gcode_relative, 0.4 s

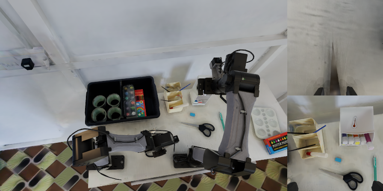R 271 -274 311, 48 1 -88, -2 -100 -2, 92. L 72 -69 20, 9 -33 -94, -97 -26 0, 29. Camera -89 15 900, 49 0 -87, -2 -100 -2

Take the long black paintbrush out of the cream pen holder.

T1 G91 G1 X8.0 Y9.3 Z-12.0 A-0.6 B-3.1 C4.5 S34.0
T2 G91 G1 X3.4 Y-0.5 Z27.1 A-0.8 B-0.5 C-0.9 S29.4
